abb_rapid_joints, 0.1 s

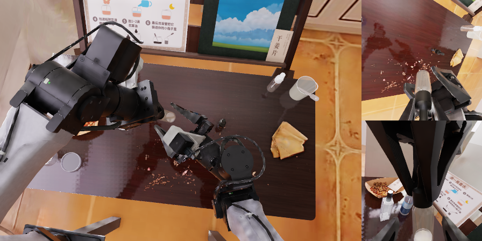R joints 19 89 25 60 -38 -25, 329 -3 171, 55 84 -4, 79 -50 37, 59. L joints -24 98 99 -70 20 -46, 325 21 217, 16 -44 -89, 27 -84 46, 22. Camera 179 -53 760, 24 3 -97, 14 -99 0
T_ROB_R: MoveAbsJ [19.2,89.0,25.5,60.4,-37.7,-24.9], vmax, fine, tool0;
T_ROB_R: g_MoveTo 59.3;
T_ROB_L: MoveAbsJ [-24.4,97.5,98.9,-70.3,20.1,-46.1], vmax, fine, tool0;
T_ROB_L: g_MoveTo 21.8;

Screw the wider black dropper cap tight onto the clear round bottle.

T_ROB_R: MoveAbsJ [19.1,89.0,26.0,60.6,-38.2,-25.6], vmax, fine, tool0;
T_ROB_R: g_MoveTo 60.3;
T_ROB_L: g_MoveTo 15.9;
